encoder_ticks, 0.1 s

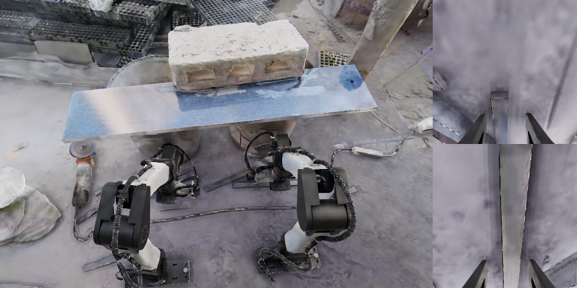R joints -4 93 47 -40 1 -90, 263 -228 17, 6 -1 -100, 100 -7 6, 43. L joints -13 96 49 -43 -8 85, 258 177 15, 3 14 -99, -99 12 -2, 42. Camera -96 10 920, 53 -3 -85, -10 -99 -2
2006,3111,2585,1589,2054,1027,43,1905,3135,2604,1559,1957,3010,42

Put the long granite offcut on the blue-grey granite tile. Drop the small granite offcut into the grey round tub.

2005,3109,2579,1599,2053,1032,42,1905,3135,2604,1559,1957,3010,40
